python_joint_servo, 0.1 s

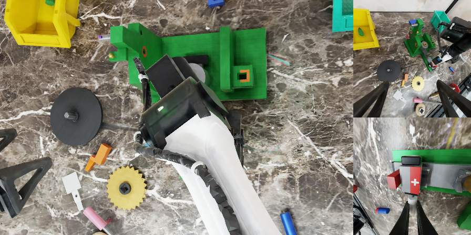R joints 37 124 97 -73 -10 -56, 279 -60 37, -24 2 -97, 97 4 -24, 14. L joints -7 64 57 -45 25 5, 284 205 206, 52 -48 -71, -42 -87 28, 94. Camera 299 -189 692, 7 32 -95, 3 -95 -32
right.servo_j([0.642, 2.173, 1.698, -1.278, -0.167, -0.971])
right.gripper.move(0.014)
left.servo_j([-0.118, 1.115, 0.993, -0.790, 0.445, 0.080])
left.gripper.move(0.094)

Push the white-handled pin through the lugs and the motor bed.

right.servo_j([0.665, 2.191, 1.730, -1.277, -0.174, -0.951])
right.gripper.move(0.000)
